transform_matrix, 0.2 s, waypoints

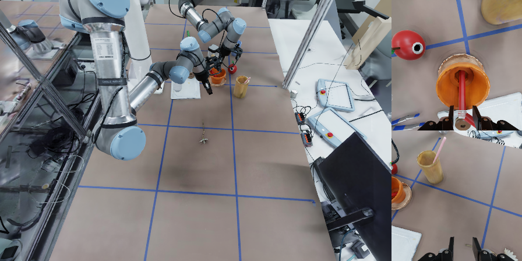R 441 -305 223, 33 11 -94, 31 -95 0, 35. L 493 27 135, -33 8 -94, -22 -98 0, 36. Camera 410 -1123 1006, -3 57 -82, 100 5 0
right matrix: 0.892 0.312 0.327 0.441 0.293 -0.950 0.106 -0.305 0.344 0.001 -0.939 0.223; gripper: 0.035
left matrix: 0.919 -0.220 -0.328 0.493 -0.205 -0.976 0.078 0.027 -0.338 -0.005 -0.941 0.135; gripper: 0.036

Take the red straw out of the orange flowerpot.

right matrix: 0.891 0.313 0.328 0.441 0.293 -0.950 0.108 -0.305 0.345 0.000 -0.938 0.223
left matrix: 0.918 -0.223 -0.329 0.494 -0.209 -0.975 0.080 0.026 -0.338 -0.005 -0.941 0.125; gripper: 0.031
